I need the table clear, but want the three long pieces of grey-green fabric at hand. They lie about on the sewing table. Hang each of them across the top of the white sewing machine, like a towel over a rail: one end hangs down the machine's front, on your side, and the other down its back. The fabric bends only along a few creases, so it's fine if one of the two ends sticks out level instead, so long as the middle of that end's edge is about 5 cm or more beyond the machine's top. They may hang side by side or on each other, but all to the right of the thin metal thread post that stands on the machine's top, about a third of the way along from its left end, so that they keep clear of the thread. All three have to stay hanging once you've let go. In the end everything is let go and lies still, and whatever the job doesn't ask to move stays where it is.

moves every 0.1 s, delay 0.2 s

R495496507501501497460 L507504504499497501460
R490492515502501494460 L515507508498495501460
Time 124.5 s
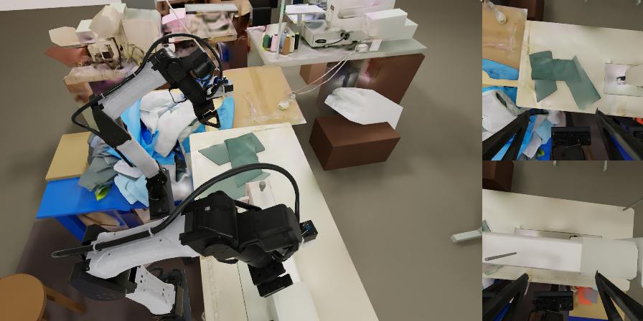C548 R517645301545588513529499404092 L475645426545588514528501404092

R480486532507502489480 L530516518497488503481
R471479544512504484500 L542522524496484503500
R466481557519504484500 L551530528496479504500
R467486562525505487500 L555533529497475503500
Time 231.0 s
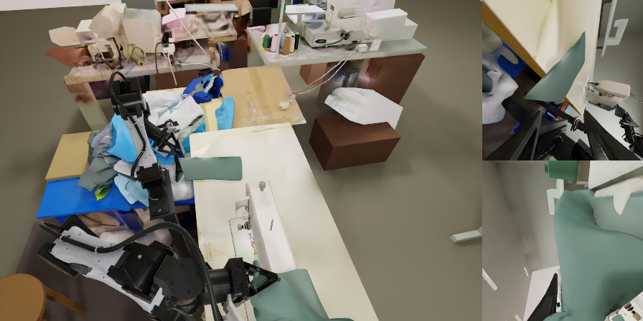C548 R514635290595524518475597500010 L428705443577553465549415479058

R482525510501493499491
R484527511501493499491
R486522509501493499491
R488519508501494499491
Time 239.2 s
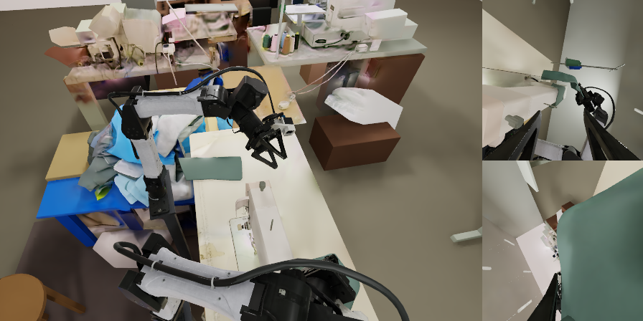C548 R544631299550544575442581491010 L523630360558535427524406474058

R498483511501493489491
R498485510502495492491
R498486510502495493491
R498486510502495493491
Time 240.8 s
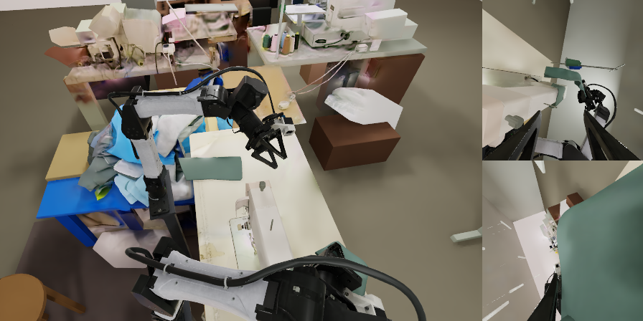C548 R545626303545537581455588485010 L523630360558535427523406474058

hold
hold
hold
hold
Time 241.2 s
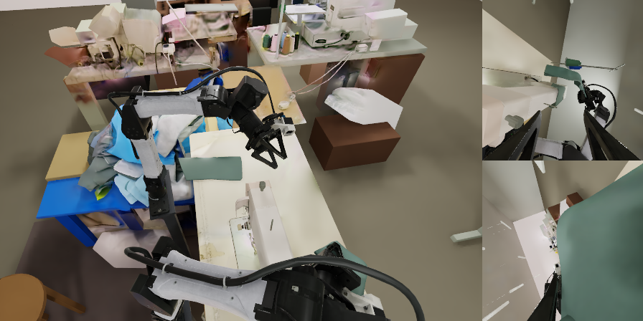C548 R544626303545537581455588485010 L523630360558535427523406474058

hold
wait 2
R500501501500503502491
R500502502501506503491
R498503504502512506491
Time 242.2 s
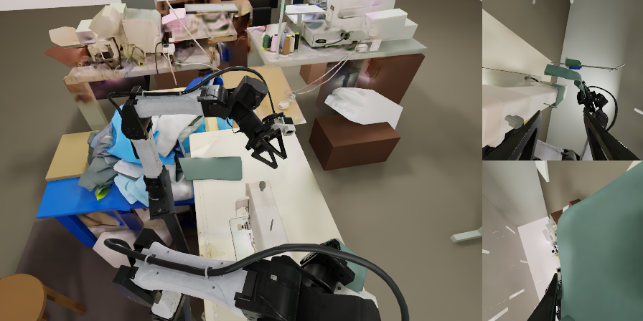C548 R544626305556536575455589491010 L523630360558535427523406474058

R481503488515526518491
R475496480517520514491
R471490477518513510491
R469489477516508506491
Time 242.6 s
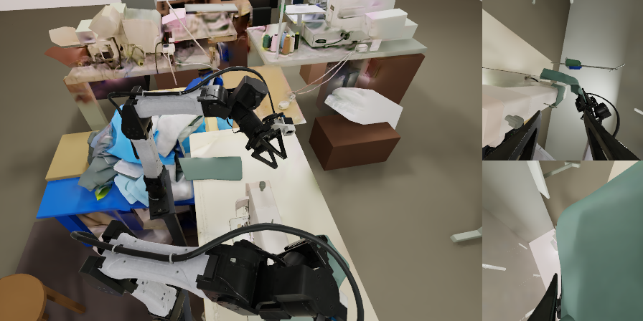C548 R536625306566536566444582512010 L523630360558535427523406474058

R466491483515503505491
R467500498506497502491
R470508509497493499491
R474516515488490496491
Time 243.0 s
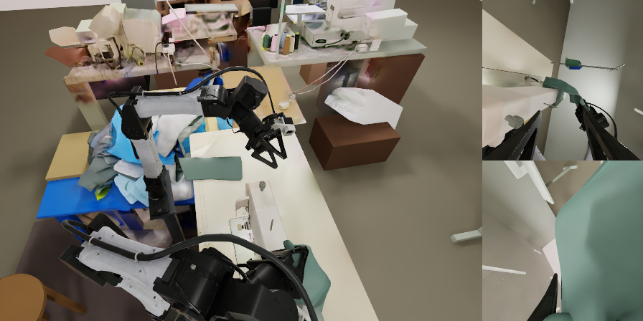C548 R525622300570531565440575528010 L523630360559535427523406474058

R476520516483490494491
R478522516481490493491
R478524517479491494491
R479526515479491495491
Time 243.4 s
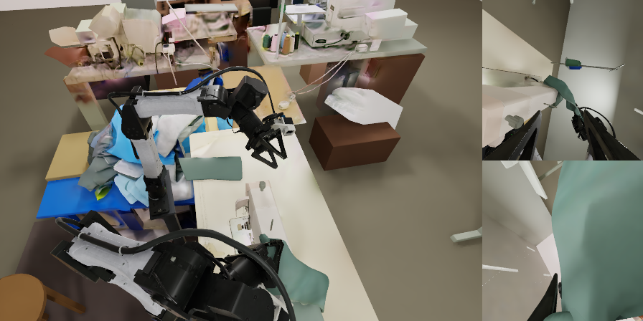C548 R516626305564536568440578516010 L523630360559535427524406474058

R479527514479492495491
R484525510481494496491
R488522507484495498491
R496516501489498500491
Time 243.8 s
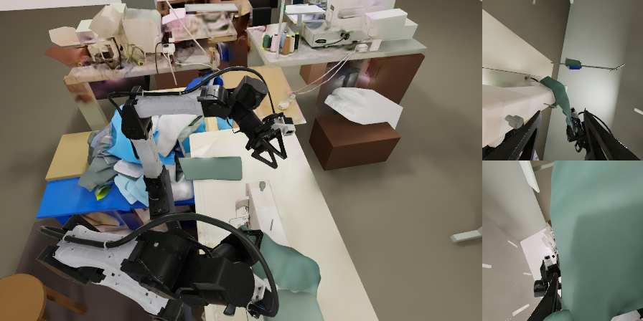C548 R506633314559545567446584492010 L523630360559535427523406474058

R502513497493500502491
R504510495495501502491
R504508496496501502491
R504508496497501502491
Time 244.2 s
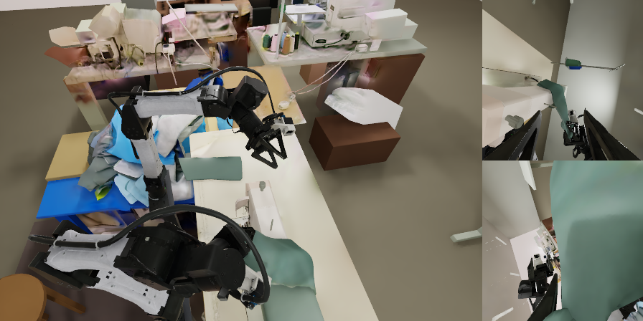C548 R503635315558548565448584484010 L523630360559535427523406474058

R504507496498501502491
R503506497
R503504498
R502503498
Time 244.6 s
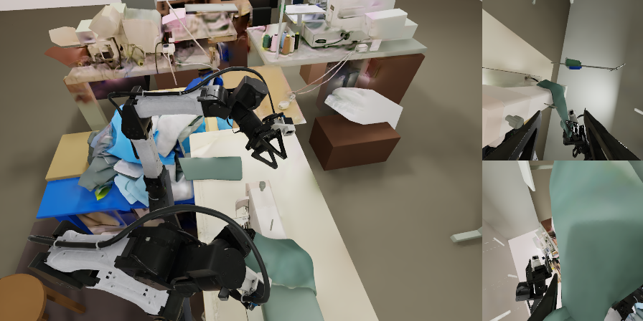C548 R504636314558550564447583483010 L523630360558535427524406474058

R502502499
hold
hold
hold
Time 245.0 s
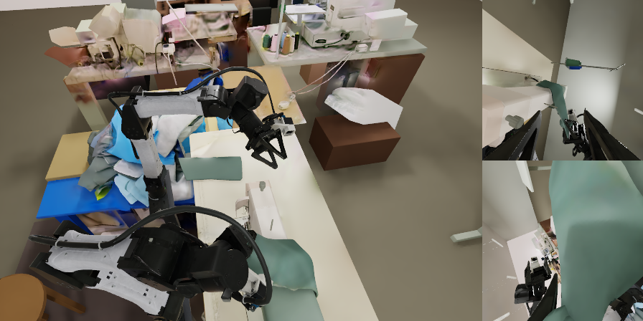C548 R504637314558551563446582482010 L523630360558535427524406474058

hold
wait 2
R498503499500500497491
R495507498501501495491
R491511497501501490491
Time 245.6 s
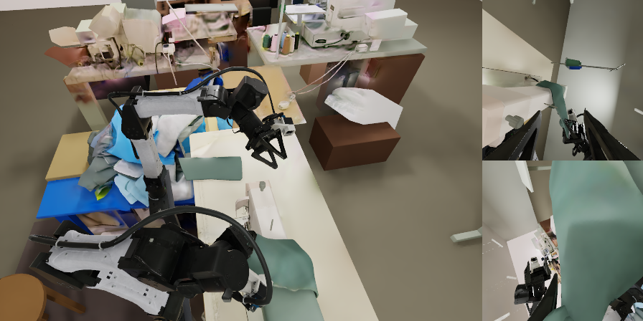C548 R504638314558551563446582482010 L523630360558535427524406474058

R487510497502501487491
R485512498502501485491
R485512499503500485491
R485513499503500485491
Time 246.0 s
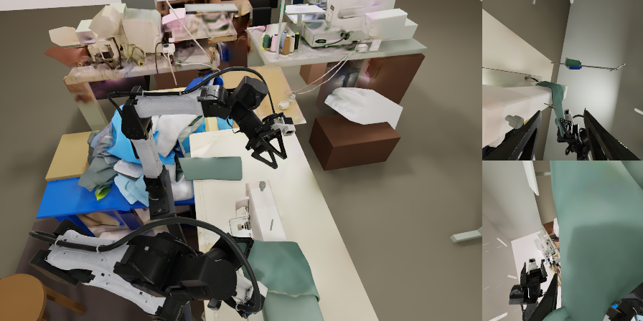C548 R503643312565545561454587484010 L523630360558535427524406474058

R485513499503500484491
R486511500503499486491
R487509502503498488491
R492502504502497491491
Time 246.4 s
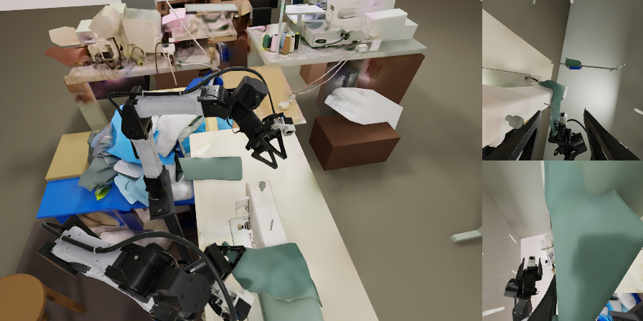C548 R498649310574533559468594487010 L523630360558535427524406474058

R494497505501496494491
R496495504501497496491
R497496503500498497491
R497497503
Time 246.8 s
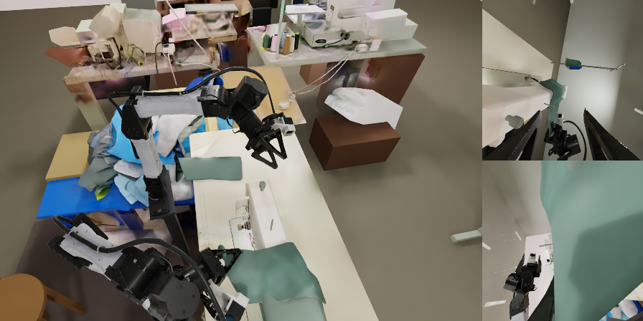C548 R497651310576526560476596489010 L523630360558535427524406474058

R498496502
R498497502
R499498501
hold
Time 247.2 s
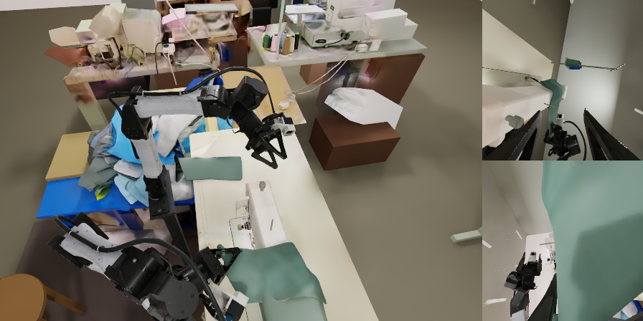C548 R496651310576525560477597489010 L523630360558535427524406474058

hold
hold
hold
R503500500
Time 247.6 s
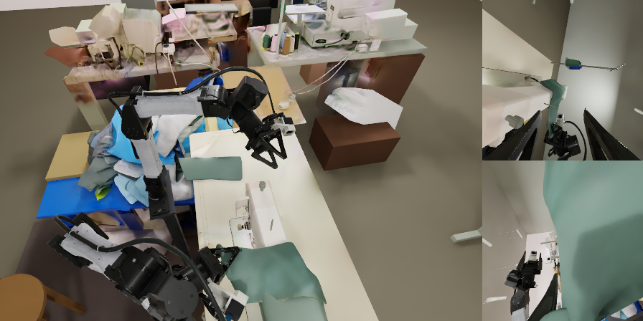C548 R496651311575525561478597488010 L523630360558535427524406474058

R505501500501500501491
R506503500502501502491
R507505500504501504491
R506506500503502505536
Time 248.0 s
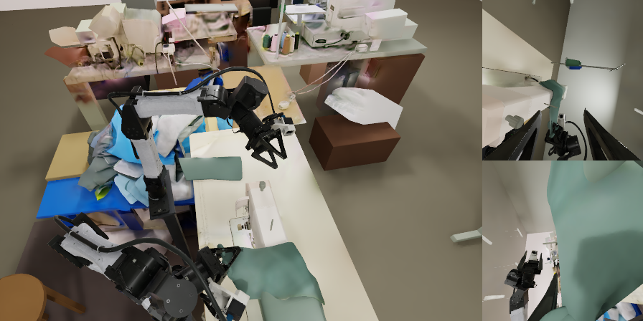C548 R497650310576523561481597487010 L523630360558535427524406474058

R504506500503502505536
R503506499502502505525
R502505498502502504500
R502504499502501503500
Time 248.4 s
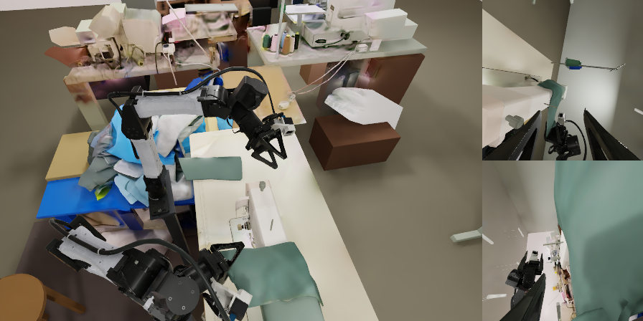C548 R498650311576523561480597488043 L523630360558535427524406474058

R502504499502501503500
R502504499501501503500
R500504498498502505506 L502504508502499500494
R498505496495502507506 L504509516503497500494
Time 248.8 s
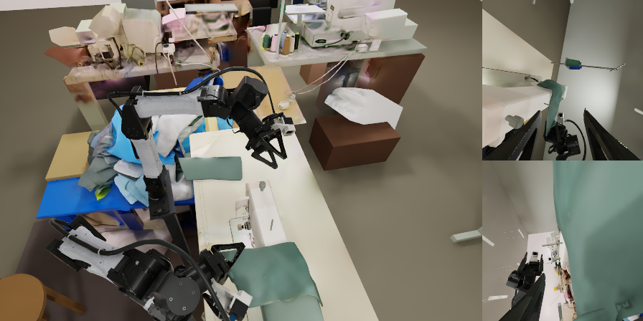C548 R498650311576523561479597490044 L523630360558535427524406474058

R494503492489503509500 L506519533506495500500
R491497489481503508500 L509528550508492501500
R488499483475505510500 L507534564510491501500
R487504477471508513500 L504537569511491501500
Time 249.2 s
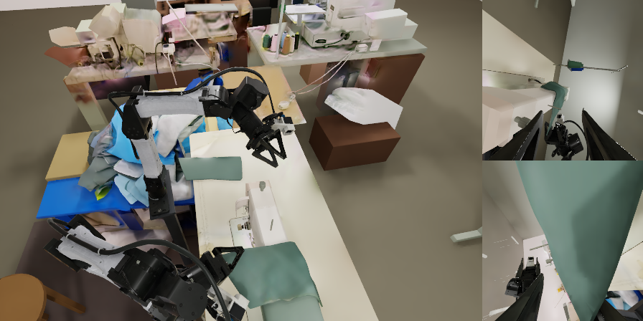C548 R495656310571539558459591489048 L525635367561538431525408471053

R486508469474518514500 L499540571512492502500
R485511462478528514500 L495540570512493502500
R490502450485541509500 L490540569512493502500
R495490440491550504500 L487542568511494503500
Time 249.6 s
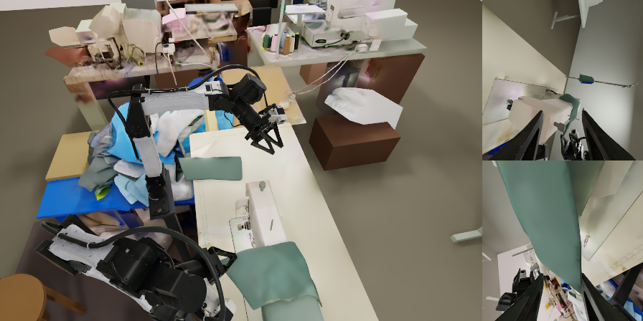C548 R490660304567563538442577476048 L524646391568548444532412465053

R501478431496554499500 L480543567510494505500
R505471427498555495500 L477542566510495505500
R509471423499546494500 L471544564509495505500
R512475420500538495500 L468545563508496506500
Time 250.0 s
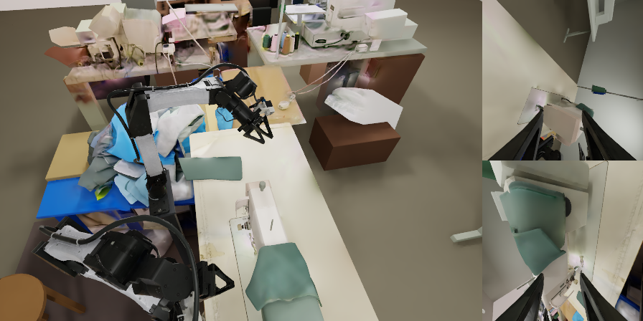C548 R490658289574567504433574498048 L519656410570555455539417460053

R508480422499527495500 L461545558507496507500
R504480430498517494500 L458544556506497506500
R498480444496510494500 L452544551505497506500
R495479454494505494500 L449543548504497506500
